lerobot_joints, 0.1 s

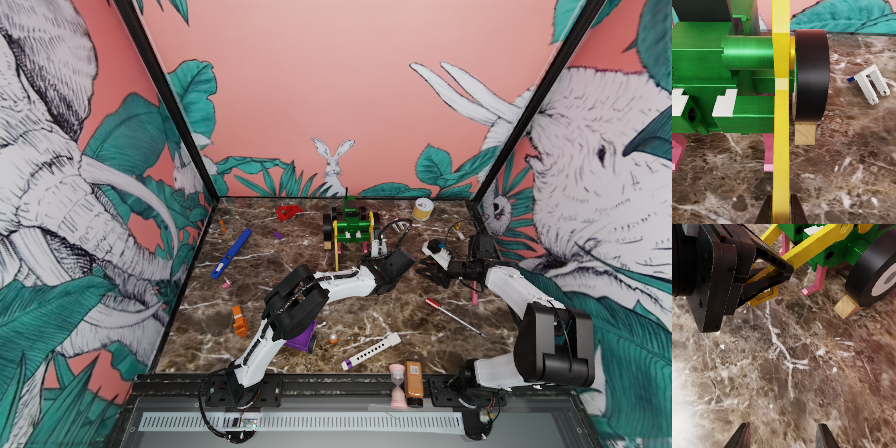R joints -7 83 48 -26 -50 -55, 326 -215 125, 40 73 -56, 87 -49 -1, 35. L joints -57 125 91 -14 -49 -40, 396 -72 104, 87 5 -50, 5 -100 0, 8. Camera -118 71 880, 63 -2 -77, 0 -100 2
{"right_j1.pos": -7.2, "right_j2.pos": 83.2, "right_j3.pos": 47.8, "right_j4.pos": -26.0, "right_j5.pos": -50.2, "right_j6.pos": -54.7, "right_grip.pos": 39, "left_j1.pos": -56.8, "left_j2.pos": 125.4, "left_j3.pos": 91.1, "left_j4.pos": -13.7, "left_j5.pos": -49.4, "left_j6.pos": -40.2, "left_grip.pos": 8}

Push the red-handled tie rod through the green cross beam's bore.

{"right_j1.pos": -7.2, "right_j2.pos": 83.2, "right_j3.pos": 47.8, "right_j4.pos": -26.0, "right_j5.pos": -50.2, "right_j6.pos": -54.7, "right_grip.pos": 39, "left_j1.pos": -57.3, "left_j2.pos": 125.8, "left_j3.pos": 89.6, "left_j4.pos": -11.5, "left_j5.pos": -49.6, "left_j6.pos": -39.9, "left_grip.pos": 0}
